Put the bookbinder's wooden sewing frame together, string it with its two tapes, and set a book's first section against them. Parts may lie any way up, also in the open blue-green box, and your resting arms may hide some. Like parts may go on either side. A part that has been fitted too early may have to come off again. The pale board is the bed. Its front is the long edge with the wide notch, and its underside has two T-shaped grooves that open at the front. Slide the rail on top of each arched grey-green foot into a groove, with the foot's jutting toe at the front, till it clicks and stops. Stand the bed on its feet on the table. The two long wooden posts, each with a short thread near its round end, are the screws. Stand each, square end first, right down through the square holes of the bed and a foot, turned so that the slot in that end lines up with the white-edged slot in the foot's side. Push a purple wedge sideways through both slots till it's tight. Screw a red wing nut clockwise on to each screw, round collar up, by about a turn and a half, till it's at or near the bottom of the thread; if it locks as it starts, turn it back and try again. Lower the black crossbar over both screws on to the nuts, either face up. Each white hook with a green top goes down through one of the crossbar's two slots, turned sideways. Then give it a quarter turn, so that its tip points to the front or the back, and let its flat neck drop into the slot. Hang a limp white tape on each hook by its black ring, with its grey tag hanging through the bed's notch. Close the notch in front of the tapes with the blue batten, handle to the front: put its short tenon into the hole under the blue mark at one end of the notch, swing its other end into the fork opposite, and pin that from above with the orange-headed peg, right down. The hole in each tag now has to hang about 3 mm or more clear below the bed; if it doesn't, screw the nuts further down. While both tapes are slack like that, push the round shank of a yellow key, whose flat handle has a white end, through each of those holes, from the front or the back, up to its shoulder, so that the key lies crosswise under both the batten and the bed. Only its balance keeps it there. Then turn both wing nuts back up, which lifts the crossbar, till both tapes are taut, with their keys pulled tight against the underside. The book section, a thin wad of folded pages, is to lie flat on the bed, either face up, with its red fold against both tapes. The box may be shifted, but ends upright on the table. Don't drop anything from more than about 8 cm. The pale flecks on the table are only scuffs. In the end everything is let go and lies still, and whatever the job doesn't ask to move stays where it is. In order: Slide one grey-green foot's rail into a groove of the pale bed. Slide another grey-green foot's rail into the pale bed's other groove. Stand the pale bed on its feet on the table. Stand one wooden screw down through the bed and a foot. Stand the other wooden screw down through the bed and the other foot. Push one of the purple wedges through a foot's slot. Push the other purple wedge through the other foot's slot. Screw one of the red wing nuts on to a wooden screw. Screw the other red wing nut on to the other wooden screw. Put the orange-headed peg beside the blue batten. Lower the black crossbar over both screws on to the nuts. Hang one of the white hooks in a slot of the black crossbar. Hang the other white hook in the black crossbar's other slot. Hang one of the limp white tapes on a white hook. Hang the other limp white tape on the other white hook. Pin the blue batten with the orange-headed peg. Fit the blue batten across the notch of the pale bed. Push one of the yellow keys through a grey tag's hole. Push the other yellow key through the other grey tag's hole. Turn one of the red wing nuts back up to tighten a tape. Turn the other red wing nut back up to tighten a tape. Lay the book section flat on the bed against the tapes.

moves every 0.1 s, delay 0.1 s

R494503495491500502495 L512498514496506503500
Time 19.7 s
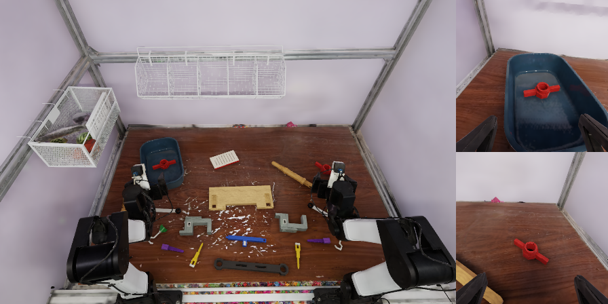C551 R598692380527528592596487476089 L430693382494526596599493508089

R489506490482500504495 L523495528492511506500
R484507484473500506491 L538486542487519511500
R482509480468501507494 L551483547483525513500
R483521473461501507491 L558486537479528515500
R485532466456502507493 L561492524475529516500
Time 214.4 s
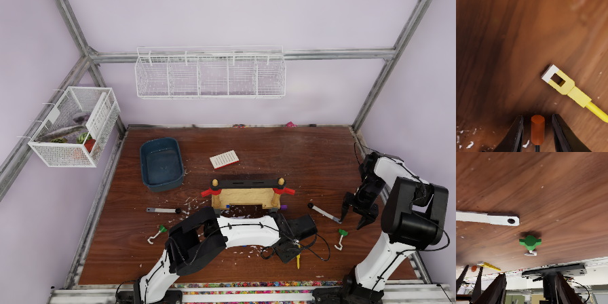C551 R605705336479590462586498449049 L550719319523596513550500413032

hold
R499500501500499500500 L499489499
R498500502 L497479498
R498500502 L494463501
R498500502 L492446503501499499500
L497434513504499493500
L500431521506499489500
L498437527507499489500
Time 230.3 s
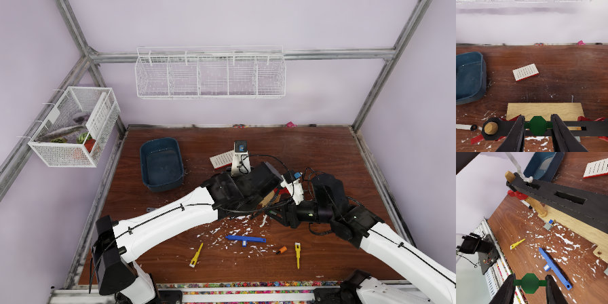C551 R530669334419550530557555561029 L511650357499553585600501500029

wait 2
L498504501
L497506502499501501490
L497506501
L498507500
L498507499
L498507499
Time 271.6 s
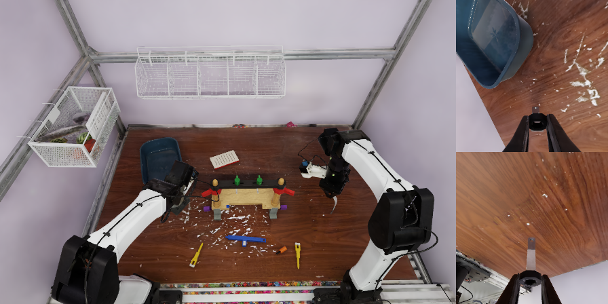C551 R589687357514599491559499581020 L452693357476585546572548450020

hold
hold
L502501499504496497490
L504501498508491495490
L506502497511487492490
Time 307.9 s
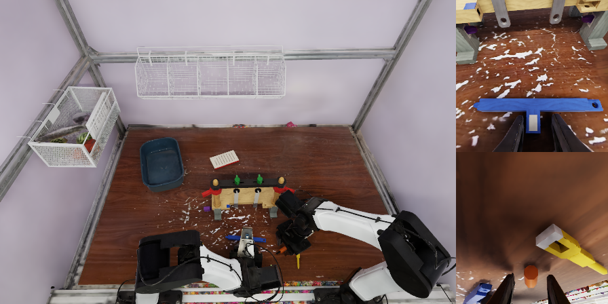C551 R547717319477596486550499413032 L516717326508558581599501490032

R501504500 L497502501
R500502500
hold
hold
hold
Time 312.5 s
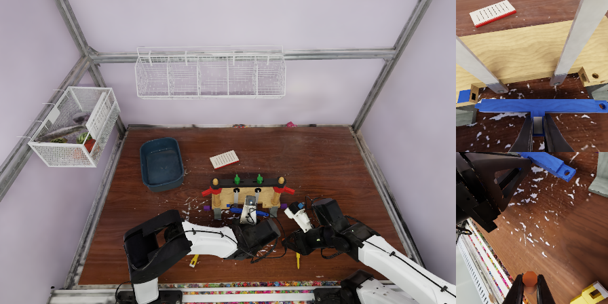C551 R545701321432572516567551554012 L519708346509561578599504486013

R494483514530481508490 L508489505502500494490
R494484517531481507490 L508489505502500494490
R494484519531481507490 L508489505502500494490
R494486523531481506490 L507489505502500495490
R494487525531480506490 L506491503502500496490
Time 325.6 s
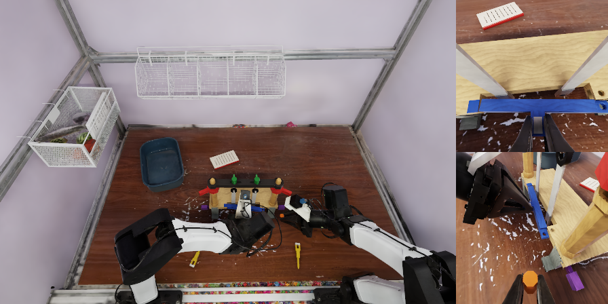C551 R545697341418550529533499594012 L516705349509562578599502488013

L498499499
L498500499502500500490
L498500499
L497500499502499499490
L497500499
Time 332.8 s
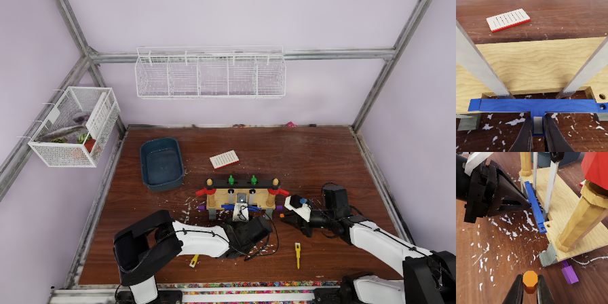C551 R545697341418550529533499594012 L513705349506558581600500493013

L505499500
L505499500
L505499500
L505499500
L504499499
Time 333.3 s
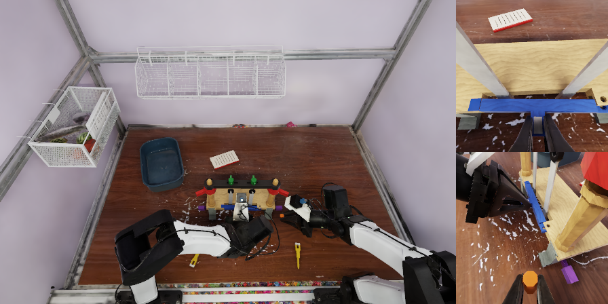C551 R545697341418550529533499594012 L513705349505558582600500494013

L504500499
L504499499
L504500499
L503499499
L503500500
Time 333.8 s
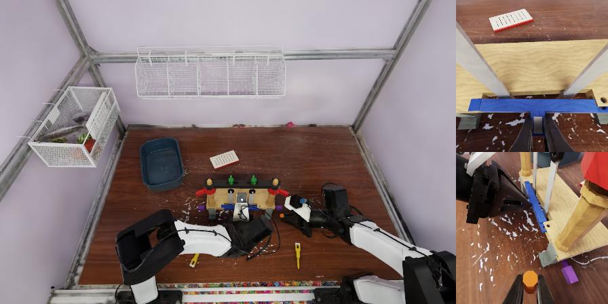C551 R545697341418550529533499594012 L513705350504558582600501494013

L503500500
L503499500
L503500500
L502499500
L502500500
L502500500
L502500500
L502500500
L502500500
L502500500
L502500500
L502500499
L502500499
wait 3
L500499501499497499490
L500499502499494500490
L500499502499494500490
L498499501500495500490
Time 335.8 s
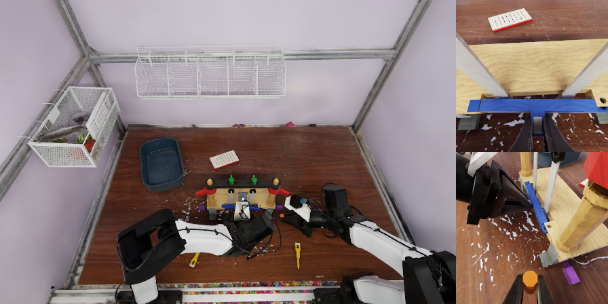C551 R545697341418550529533499594012 L515705350503559581600501496013

L495499500500496500490
L495499500501496500490
L495499500501496500490
L495499500501496500490
L495499500501496500490
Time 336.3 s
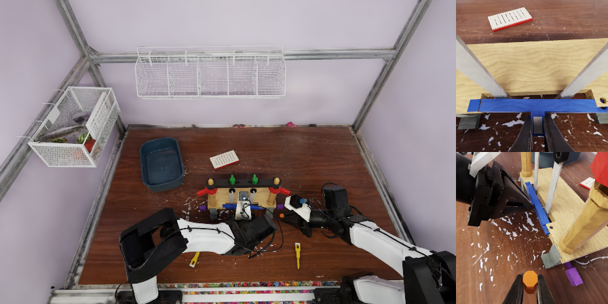C551 R545697341418550529533499594012 L515705350502559581600501496013

L495499500501497500490
L495499500
L496499500
L496499500
L497499500
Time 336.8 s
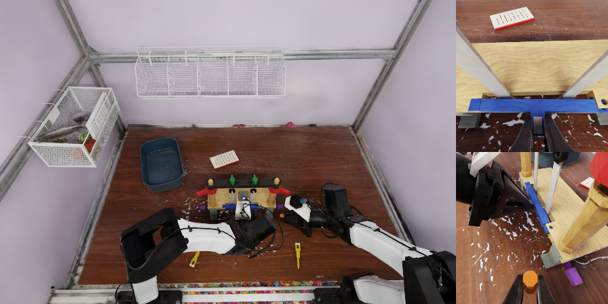C551 R545697341418550529533499594012 L514705350501559581600500498013

L497499500
L498499501
L498499501
hold
hold
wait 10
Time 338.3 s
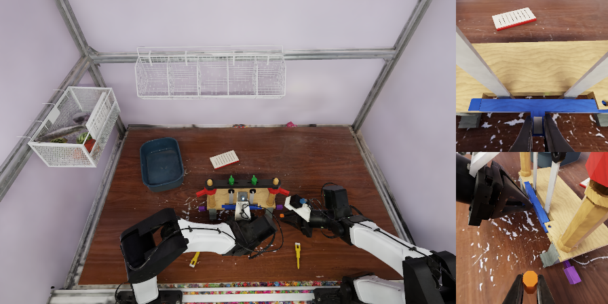C551 R545697341418550529533499594012 L514705350500559581600501499013

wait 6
L501500500500499500490
L502499501500497500490
hold
L502499502
L502500502
L503499503
L503499503
L503500503
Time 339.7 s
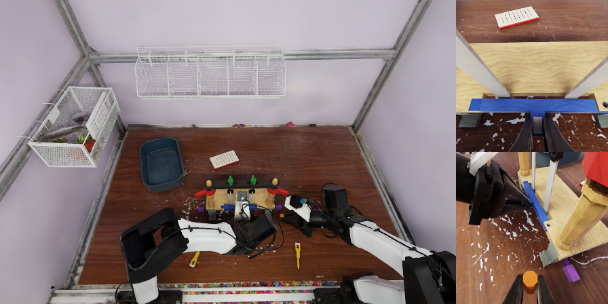C551 R545697341418550529533499594012 L513705350498559581600501502013

L503500502
L503499502
L503500501
L503499501
L503499501
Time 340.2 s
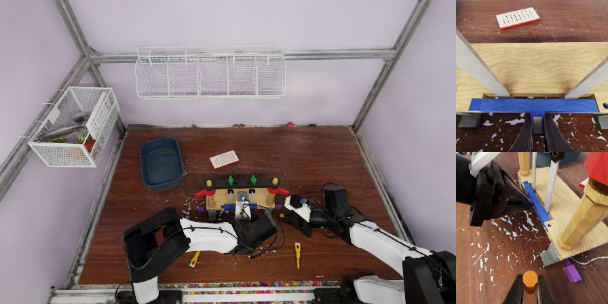C551 R545697341418550529533499594012 L514705350497558581600501502013

L502500501
L502500500
L502500500
L502500500
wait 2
L501500500500501500514
L501500500500501499514
L501500500500501499512
hold
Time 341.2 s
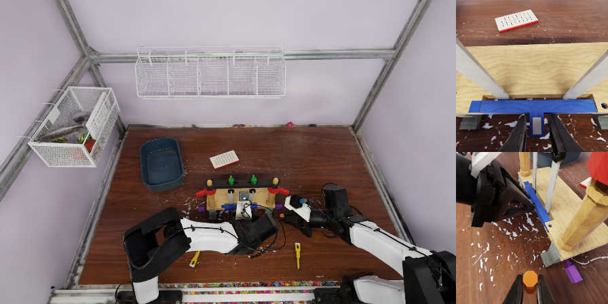C551 R545697341418550529533499594012 L514704351498557582600502501026

L499502498
L499502498
L498500495498499499500
L497498493
L497496491
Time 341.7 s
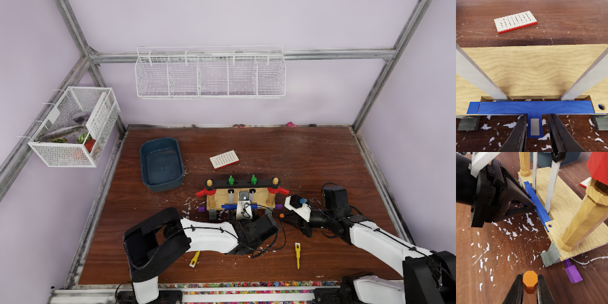C551 R545697341418550529533499594012 L514705351498558582600502501026

L498493490
R497498490500504497490 L499489488
R494497480500508494490 L500486489
R491496480502514493490 L499483488
R493499489501520492490 L499481488
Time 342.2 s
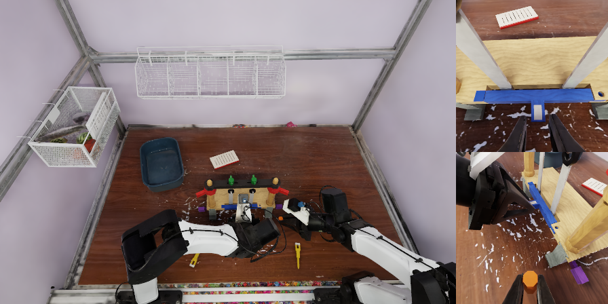C551 R542695335420551532534495594012 L514704347498559580600503500026

R496505504500526492490 L498473487502502498500
R498507515500530492490 L496465486502506497500
R499504524503532494490 L493468488503509497500
R499500530506533495490 L488479489503512499500
R500496533507531497490 L487509491504514502500
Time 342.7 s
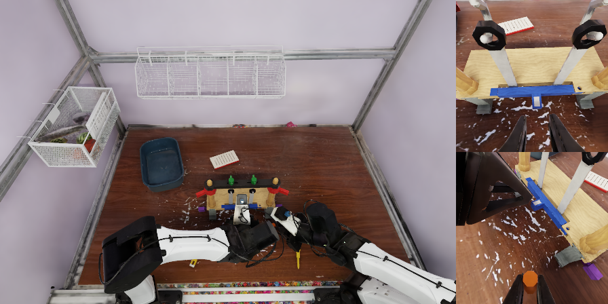C551 R537698334436560548554490584012 L512694342506556582600499494026

R499491533509529500490 L490529492504515501500
R496479530512528506490 L497534495503514500500
R492470525514526511490 L505526498503512496500
R490466522515526515490 L510516500504510493500
R490465521515527516490 L505517499504508493500
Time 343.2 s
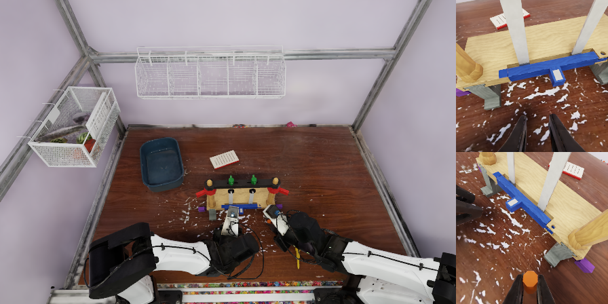C551 R534699338451557566572485567012 L506707338515554583598504480026

R491468522514527517490 L502514498503507495500
R492467523514527518490 L501510498503506495500
R493466525513525518490 L505502500502505495500
R493466525513523518490 L506499501501504495500
R496469526512519517490 L506498501500503496500
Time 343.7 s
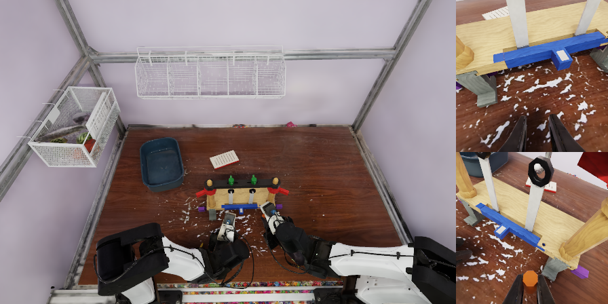C551 R530695343463544582587487547012 L504711337521551584597503474026

R498474525510517515490 L504500501499502497500
R499478523509513513490 L503502500
R498479522508511512490 L502502500
R499482522507509511490 L502502499
R500484522507509510490 L501502499
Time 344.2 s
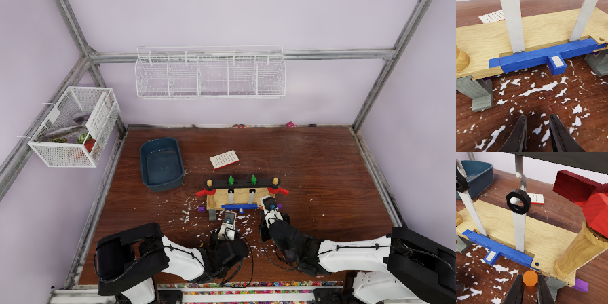C551 R529694348468536588593493536012 L505711338523550583596500473026

R500485520507508510490
R499486518506507509490
R499486516506507509490
R499487515506506508490
R500489513505506507490
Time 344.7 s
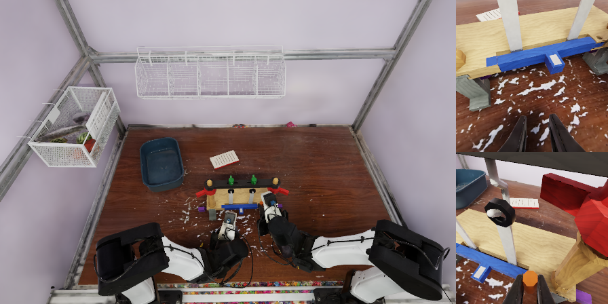C551 R529695353471533590595496532012 L506711337524551583596500472026

R501491512505505507490
R501491510505505506490
R501492508504504506490
R501492507504504505490
R502492506503504504490
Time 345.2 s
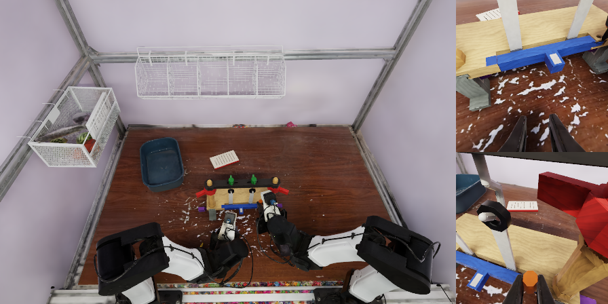C551 R529695354471530591595498531012 L505711337524551583596500472026

R502492506503504504490
R503492506503504503490
R503492506503504503490
R503492505503504503490
R503493505502504503490
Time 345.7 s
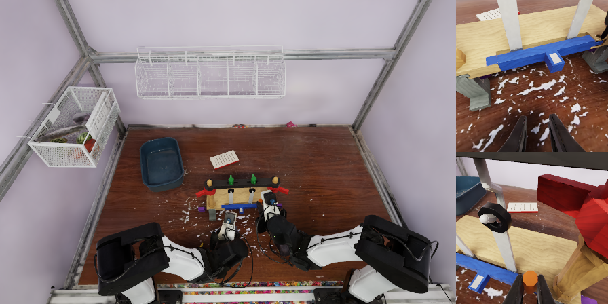C551 R529694355472529592596499530012 L505711337524551583596500472026

R501496502
R500498501
hold
hold
hold
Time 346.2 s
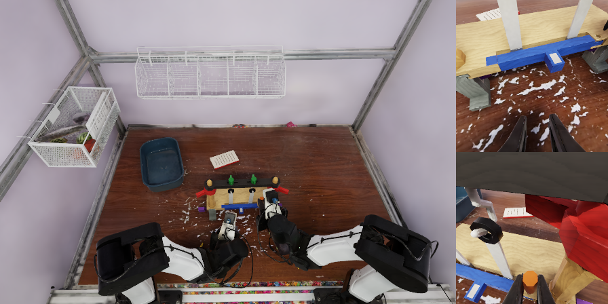C551 R529693356474527593596501527012 L505711337524551583596500472026

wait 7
R499503500500498499490
R499504501
R499504501
R499502501
hold
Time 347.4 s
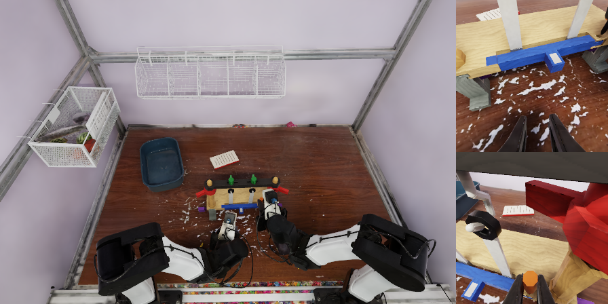C551 R530694356474528592596500527012 L505711337524551583596500472026

R499498500
hold
hold
hold
hold
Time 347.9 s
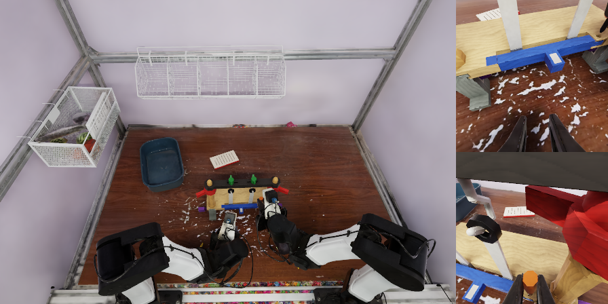C551 R529694356473527592596501528012 L505711337524551583596500472026

R501502499
R501503498
R501503499
R501502499
hold
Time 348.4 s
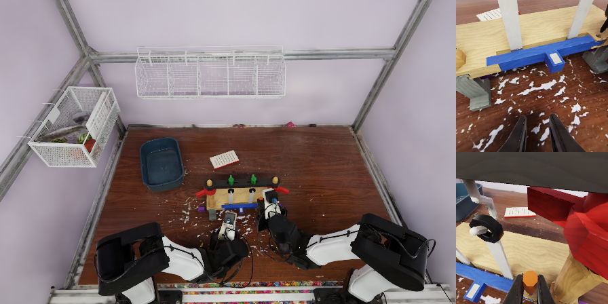C551 R529694356472527592596500529012 L505711337524551583596500472026

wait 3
R501501501
R501502501
R501502501
hold
hold
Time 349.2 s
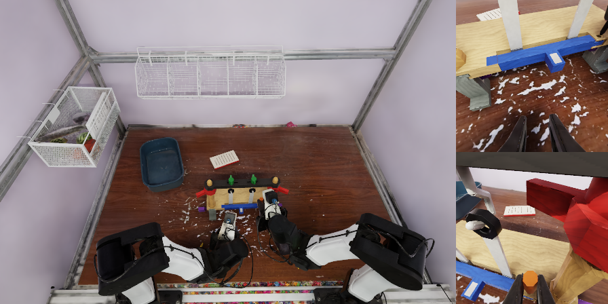C551 R529695356473527592596500529012 L505711337524551583596500472026

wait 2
R499501500500499500490
R498503498
R498504498
R498504498500499501490
R498501499
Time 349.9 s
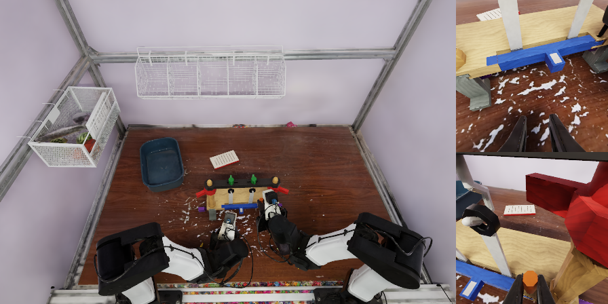C551 R529696356472527592596500529012 L505711337524551583596500472026

R498501499
R498500499
hold
hold
hold
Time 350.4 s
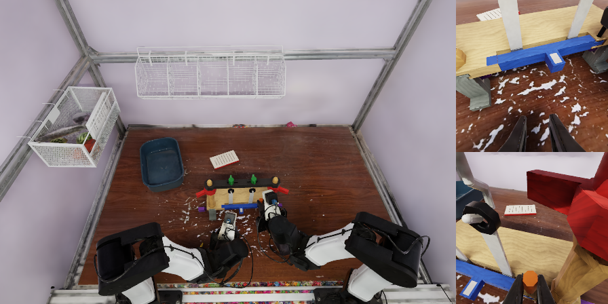C551 R529696356472527592596501529012 L505711337524551583596500472026

R500502499
R500503499
R500506499
R500506500
R500508500
R500508500
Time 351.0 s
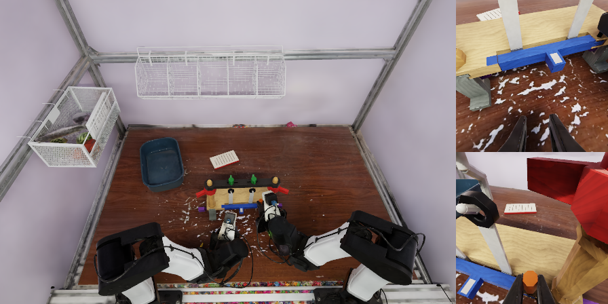C551 R529698356472527592596500530012 L505711337524551583596500472026

R500506500
R500503500
hold
hold
hold
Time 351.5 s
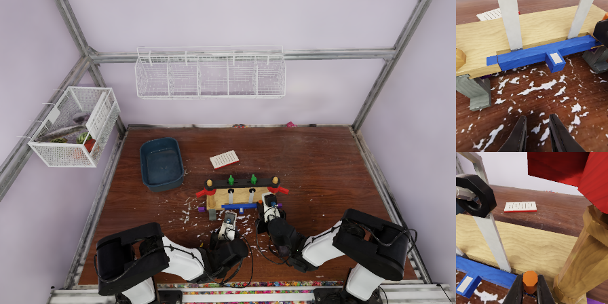C551 R529699356471527592596501530012 L505711337524551583596500472026

hold
R501501500500500500514
R501501500500500500512
R501501500500500500510
hold
hold
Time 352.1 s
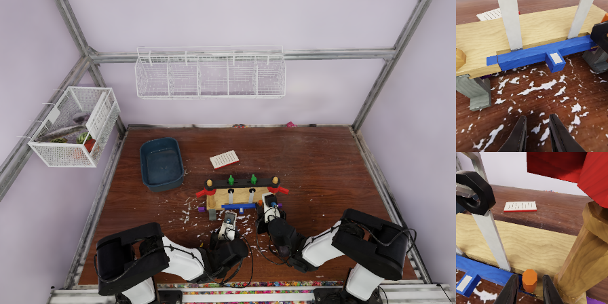C551 R529700356471526592596501530023 L505711337524551583596500472026

hold
R500498497 L486498488492501503500
R501497493 L473495477483503506500
R503495491 L459492463473505508505
R503493490 L449495453466506511505
R505491490 L441504444460507516505
R506491490 L439507439457508519500
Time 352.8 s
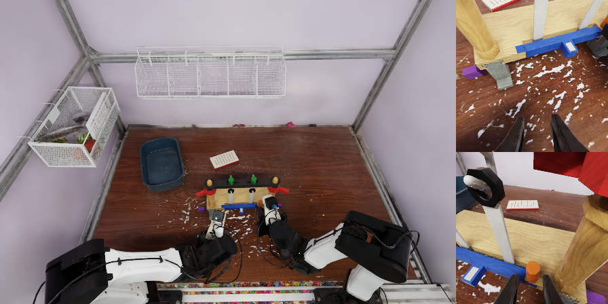C551 R529699353469527591595501532023 L492705328523570568595498469031

R506492486500501498500 L441506439458508519500
R506493482500500495500 L444505440460508517500
R501499478499495485500 L455504448467508514500
R497506477498492476500 L465501456473507510500
R495513475498488468500 L481499469482506506500
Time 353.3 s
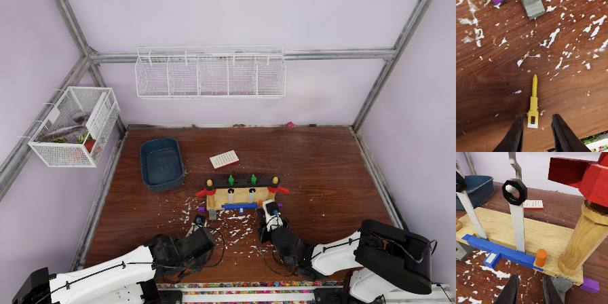C551 R528697345465530589592494538023 L473706312510594533593502464032

R494515475499486463500 L491497480489505502500
R496512474500484462500 L499496489494504500500
R498509473501483461500 L502494493496503498500
R502508472501482461500 L503494496497502497500
R505507472502481461500 L504493497498501497500
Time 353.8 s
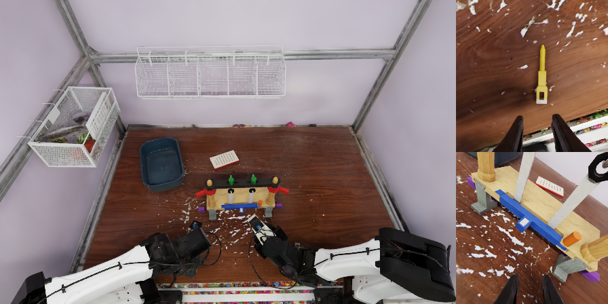C551 R524702334462546580572460557023 L470706308507597524592503461032

R510506473502481462500 L504494498499501497500
R513504473503480462500 L503496498
R516501474503480463500 L501499499
R519499476503479464500 L501500499
R522498478503478464500
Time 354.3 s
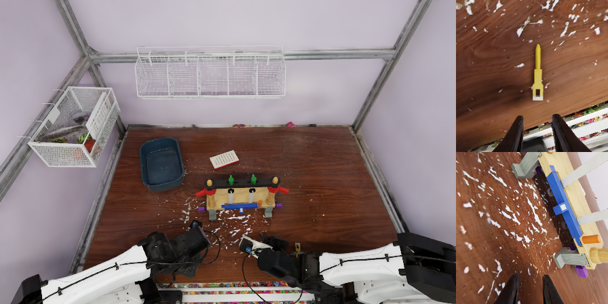C551 R527704324466560572534436569023 L471705307510597523592500461032

R524498480503477464500
R525499482502476463500
R525499484501476463500
R526500487501475463500
R527500490500475464500
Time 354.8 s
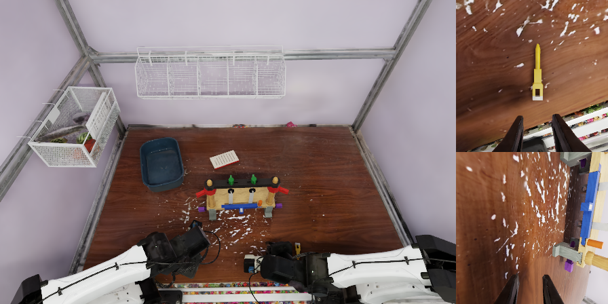C551 R534705318474571565487431571023 L471705307510597523592500461032

R528500491499474464500
R529499493498473465500
R529498493496472466500
R530498492495471467500
R531497490493470467500
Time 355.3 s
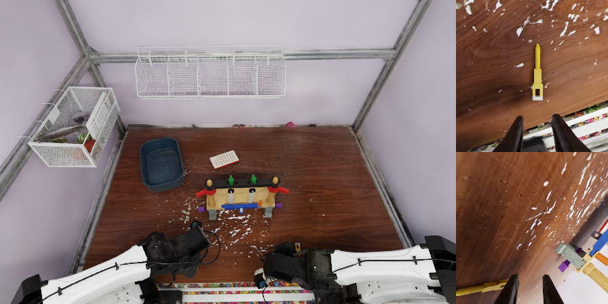C551 R542706315484581556442446561023 L471705307510597523592500461032

R531497488492469468500
R533496487490468469500
R534495485489467469500
R535494484488468471500
R534493483487468473500
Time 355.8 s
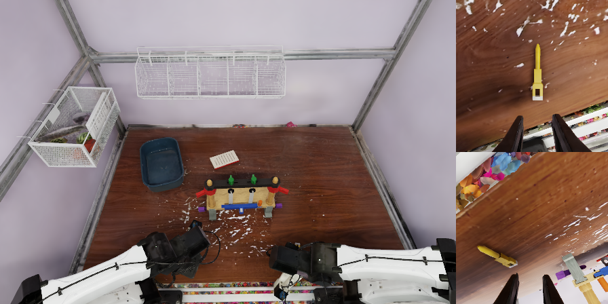C551 R550706312494589544411475538023 L471705307510597523592500461032

R531494485488474477500
R527493486490478481500
R520494489493485486500
R516494492495490490500
R513494494496495493500
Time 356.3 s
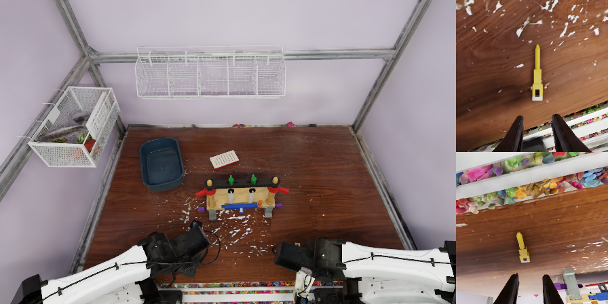C551 R556706309501593536402494518023 L471705307510597523592500461032

R511493495497497495500
R511493496497498496500
R510493497498498496500
R510495497498499496500
R509498497498499496500
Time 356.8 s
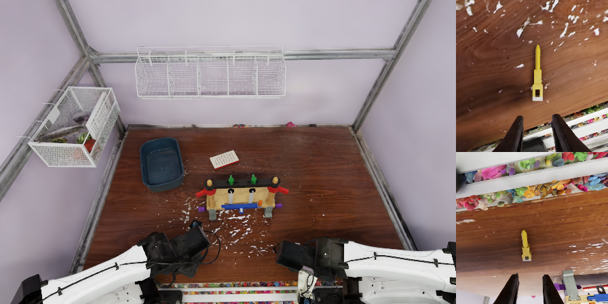C551 R557705309501594535401496516023 L471705307510597523592500461032

R507500497499499496500
R504500498
hold
hold
hold
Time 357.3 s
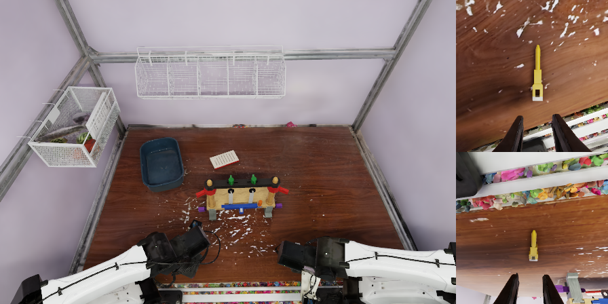C551 R559705308505594534401500515023 L471705307510597523592500461032

hold
R499511503 L501511502
R500522506 L502522505
R500530507 L502530505
R500533508 L501533504
R496526507 L503526505
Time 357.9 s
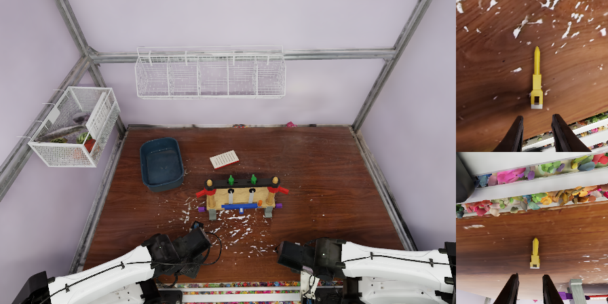C551 R560711309507594533401501516023 L471712308509597523592501461032

R494521506 L504519505
R495517504 L503515504
R497517503 L501515502
R499514502 L499512500
R500510501 L497509499
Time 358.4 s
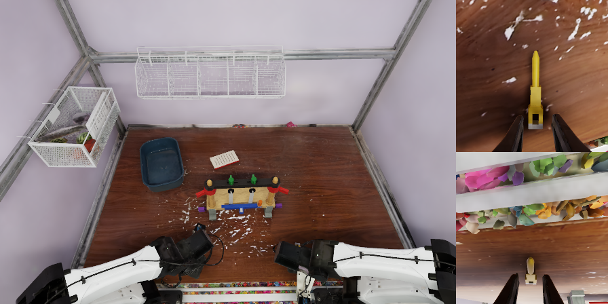C551 R558716311505594534401499515023 L473717310510597524592500461032

R501507500 L497506499
R502507500 L496506498
R503507500 L495506497
R503507499 L495507497
R503506499 L495505497
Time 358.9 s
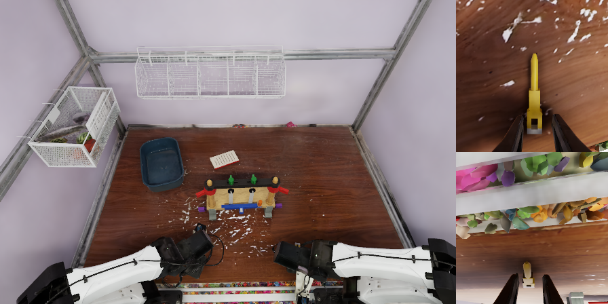C551 R558717311504594535401499515023 L473718310510596524592500461032

R501504499 L498503498
R500501500 L499501498
L500501498
hold
hold
